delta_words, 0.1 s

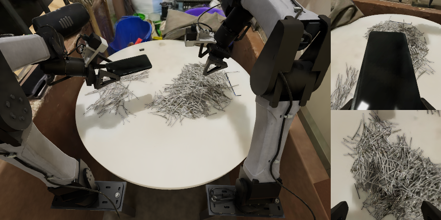R 127 383 476, -42 91 1, -3 -3 100, 91. L -184 385 445, 81 45 36, 39 4 -92, 73. Camera 578, -1 81 58, 100 2 0

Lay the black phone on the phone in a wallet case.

R right 8 down 5 near 4 tipnear 2 ccw 2 open 1 L left 35 up 10 near 11 tipnear 3 ccw 9 tipright 2 close 13
